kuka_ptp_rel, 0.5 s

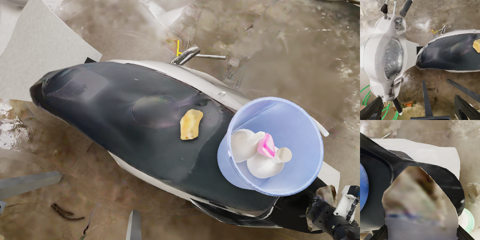R joints -51 155 130 -51 -14 -45, 385 -645 964, 34 -3 -94, -7 -100 1, 77. L joints 12 77 99 -84 6 12, 275 271 1321, 48 -1 -87, -3 -100 -1, 93. Camera 280 -104 1853, 16 -6 -99, 44 -89 13

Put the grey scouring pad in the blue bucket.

R: PTP_REL {A1 2.87, A2 -14.67, A3 -8.80, A4 1.01, A5 3.27, A6 6.68}
R: GRIP(35.6)
